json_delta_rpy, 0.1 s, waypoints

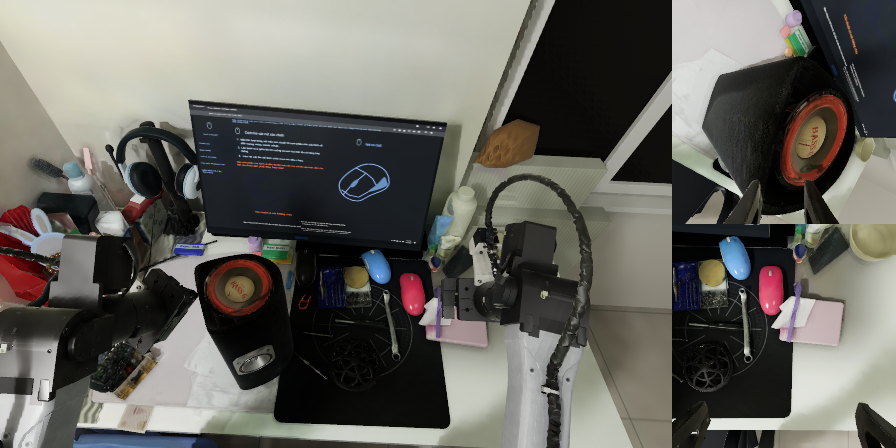R 276 -273 311, 50 0 -87, 1 -100 1, 93. L 217 202 355, 60 -17 -79, 61 -54 58, 29. Camera -52 -37 872, 66 1 -75, 5 -100 2

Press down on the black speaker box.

{"left": {"position": {"x": -7.0, "y": -24.5, "z": 3.2}, "rotation": {"roll": -10.2, "pitch": 1.2, "yaw": 14.0}, "grip": 0.30}}
